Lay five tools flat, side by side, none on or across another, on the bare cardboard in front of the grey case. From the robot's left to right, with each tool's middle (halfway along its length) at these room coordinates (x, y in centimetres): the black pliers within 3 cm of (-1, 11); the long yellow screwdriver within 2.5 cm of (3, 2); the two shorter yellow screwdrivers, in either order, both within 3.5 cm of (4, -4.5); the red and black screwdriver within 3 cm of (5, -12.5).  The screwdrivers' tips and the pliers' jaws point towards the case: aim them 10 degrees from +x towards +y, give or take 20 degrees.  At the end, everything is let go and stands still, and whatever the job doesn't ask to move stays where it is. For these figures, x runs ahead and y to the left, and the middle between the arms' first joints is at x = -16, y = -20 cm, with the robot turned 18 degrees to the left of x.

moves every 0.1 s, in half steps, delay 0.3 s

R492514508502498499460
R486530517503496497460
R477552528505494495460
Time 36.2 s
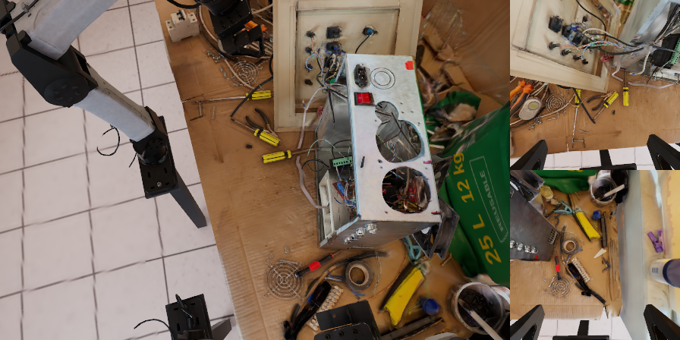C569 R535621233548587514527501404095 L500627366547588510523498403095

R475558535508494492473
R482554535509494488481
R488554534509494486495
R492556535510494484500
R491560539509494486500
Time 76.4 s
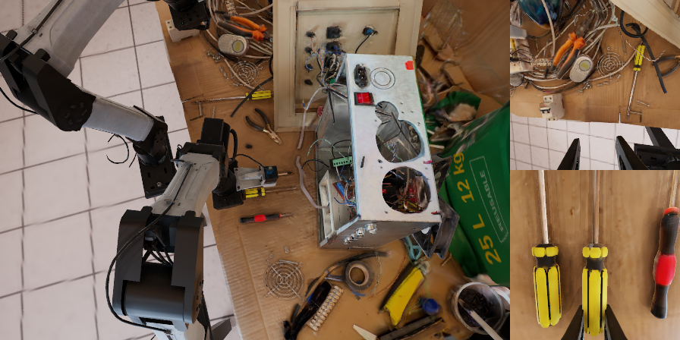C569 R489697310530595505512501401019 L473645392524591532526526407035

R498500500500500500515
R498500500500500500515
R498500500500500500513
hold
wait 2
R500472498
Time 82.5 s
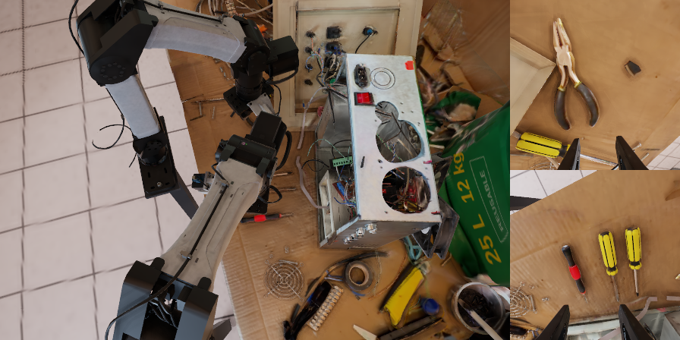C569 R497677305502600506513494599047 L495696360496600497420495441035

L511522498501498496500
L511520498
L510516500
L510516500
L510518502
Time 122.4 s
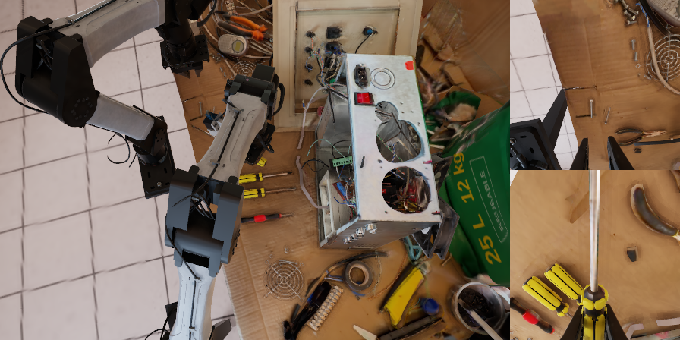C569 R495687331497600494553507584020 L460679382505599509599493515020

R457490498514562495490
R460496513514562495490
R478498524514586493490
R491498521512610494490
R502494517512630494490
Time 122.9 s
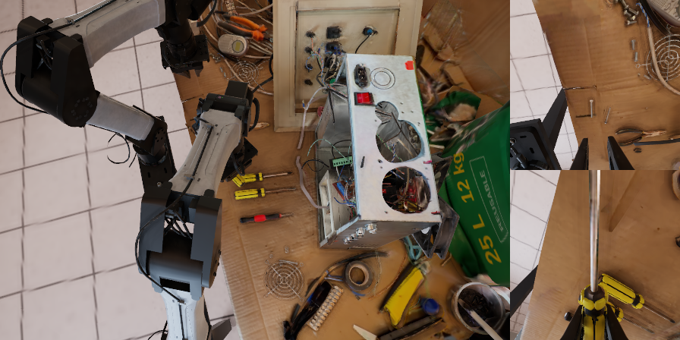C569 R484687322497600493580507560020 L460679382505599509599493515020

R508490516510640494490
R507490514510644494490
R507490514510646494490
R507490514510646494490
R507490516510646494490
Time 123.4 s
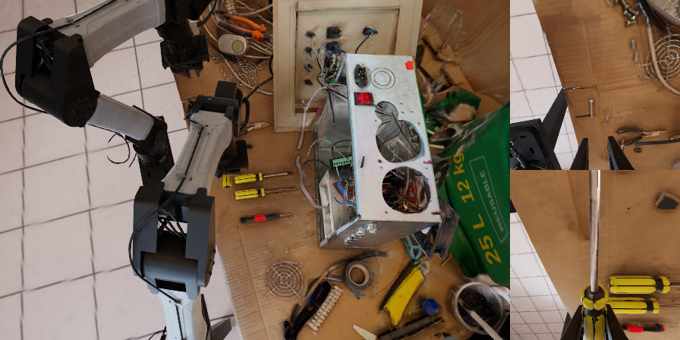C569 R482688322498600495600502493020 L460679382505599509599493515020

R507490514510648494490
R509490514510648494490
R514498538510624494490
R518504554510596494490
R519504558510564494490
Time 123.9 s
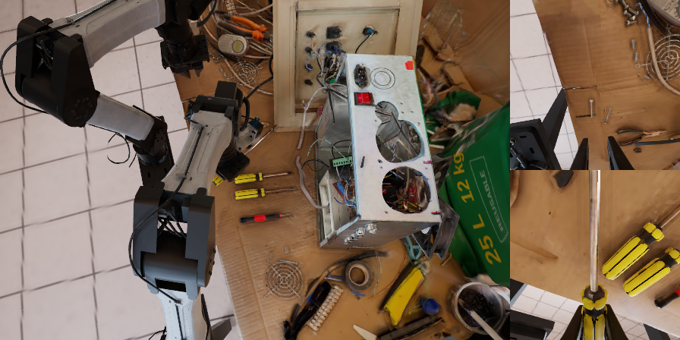C569 R482688321497600496566498425020 L460679382505599509599493515020

R519522550505544495490
R519532533503532497490
R519532531503526497490
R519528531503520495490
R519518533508516494490
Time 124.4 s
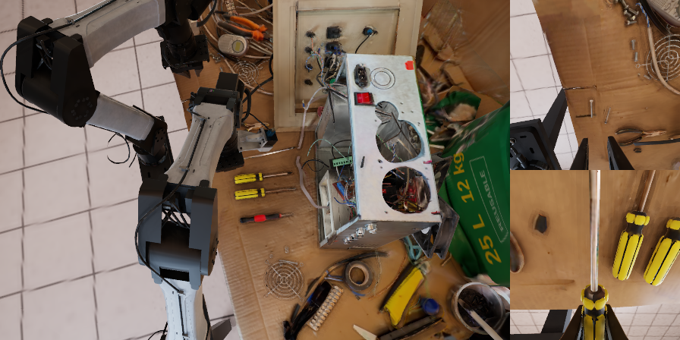C569 R482689327498600499523499403020 L460679382505599509599493515020

R520516529508510494490
R519518523508506494490
R520524521505504495490
R518528519505504495490
R517528514505504495490
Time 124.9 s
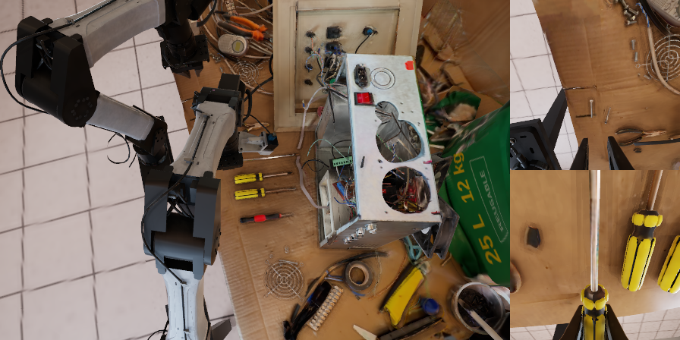C569 R482693329497600498513498401020 L460679382505599509599493515020

R515522514505502495490
R516518510503502495490
R516516510503502495490
R517514508503502495490
R517514508503502495490
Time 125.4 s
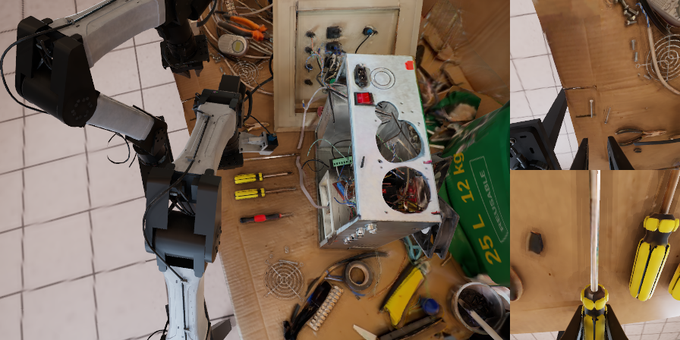C569 R482695330497600499513500401020 L460679382505599509599493515020

R513514505
R514512503
R512506501
R508502500
R506498499
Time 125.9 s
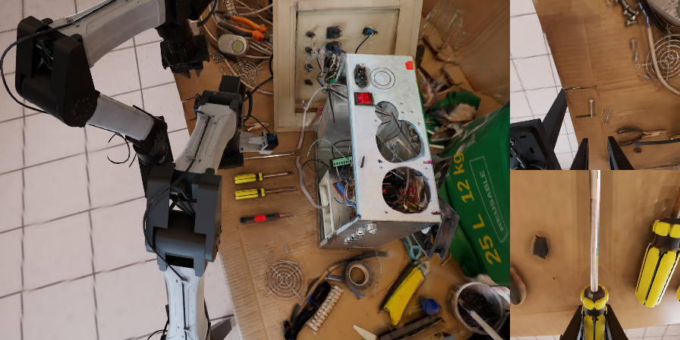C569 R483697331498600501513501401020 L460679382505599509599493515020

hold
hold
hold
hold
R499498498498500501515
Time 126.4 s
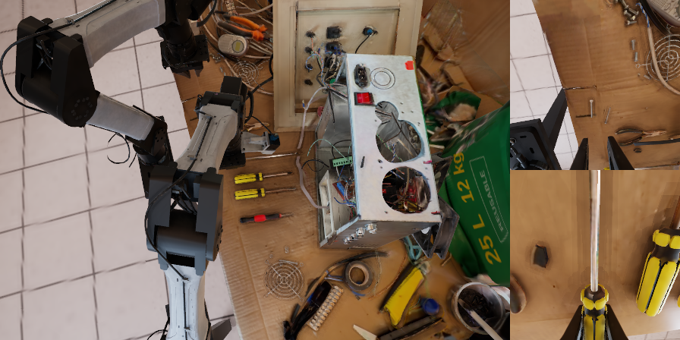C569 R484697331500600501512501401020 L460679382505599509599493515020

R499498498498500501515
R499498498498500501513
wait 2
R499498504
R499466506
R499434504
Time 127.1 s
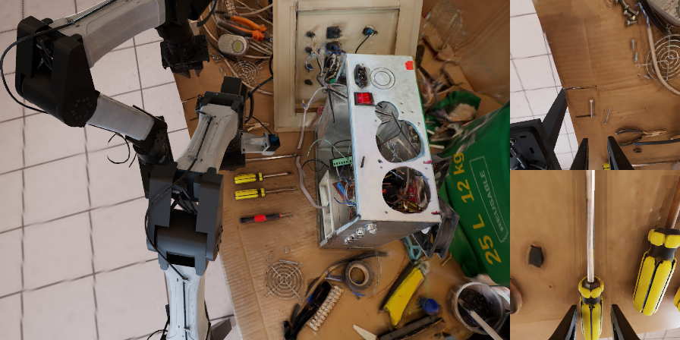C569 R484697330500600499512499401033 L460679382505599509599493515020

R505406503506500499500
R509392498511500498500
R526382494515500495500
R539372499524500493500
R552378506529498492500
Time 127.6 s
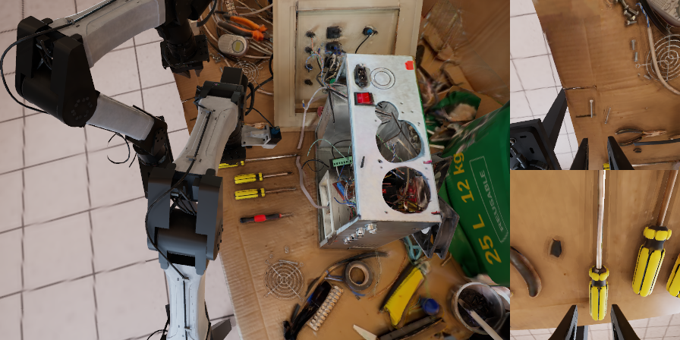C569 R484691332500600500512500401033 L460679382505599509599493515020

R558394505529496492500
R544426504522494493500
R528450504518494494500
R515462508516492493500
R512464509516492493500
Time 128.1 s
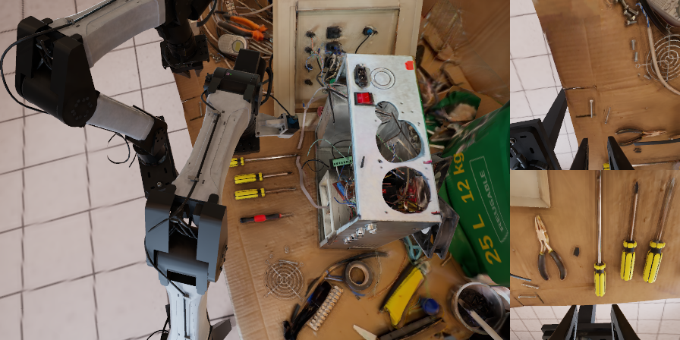C569 R493674332502599511509511401033 L460679382505599509599493515020

R512466509515494495500
R511468507514496495500
R505470505513496497500
R501472506511496496500
R499472506511494496500
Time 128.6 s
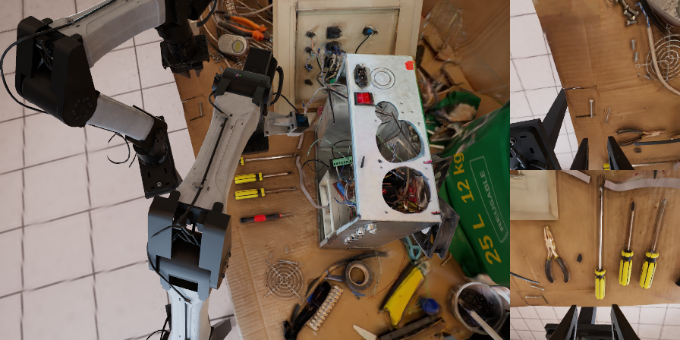C569 R497671332504599514510514401033 L460679382505599509599493515020

R499472506511496496500
R499476506511496496500
R499484504507498497500
R499496504
R498504501
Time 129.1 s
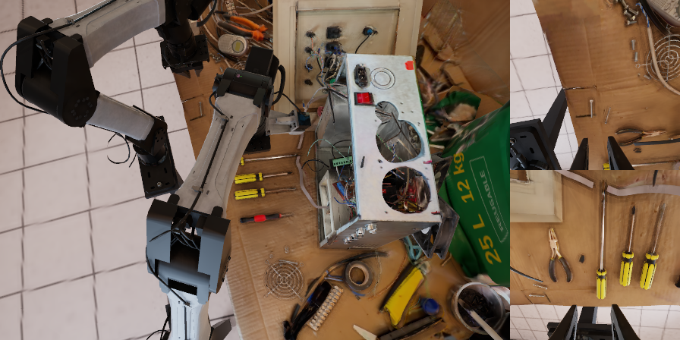C569 R497668332505598518511518402033 L460679382505599509599493515020

R498506501
R498506501
R500506500
R500506500
R500506500
R500506500
R500506500
R500506500
R500506500
R502506500
R502506500
R500506500
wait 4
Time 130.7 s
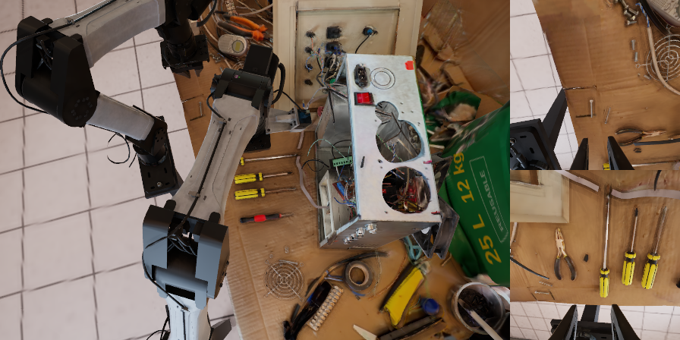C569 R498667332505598520512519403033 L460679382505599509599493515020

hold
hold
hold
hold
hold
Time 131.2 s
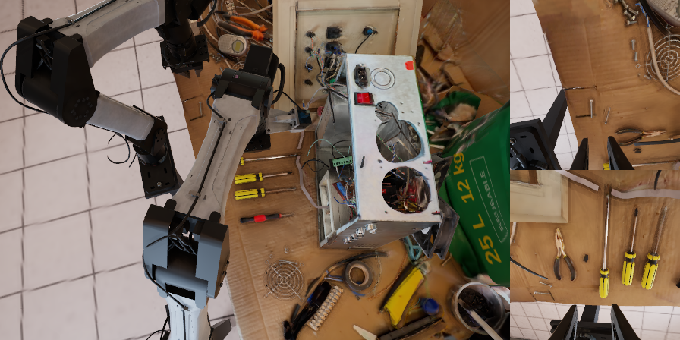C569 R498668332505598520512519403033 L460679382505599509599493515020

hold
hold
hold
hold
hold
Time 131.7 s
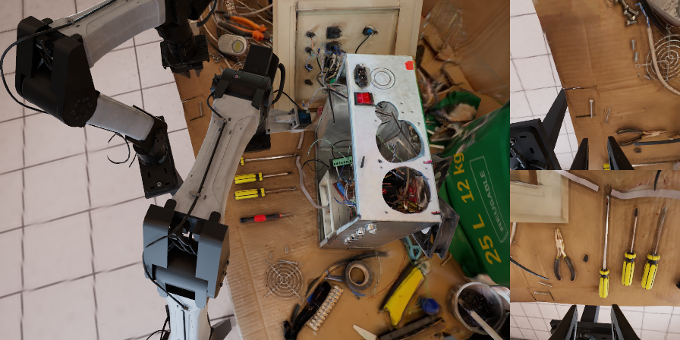C569 R498668332505598520512519403033 L460679382505599509599493515020

done
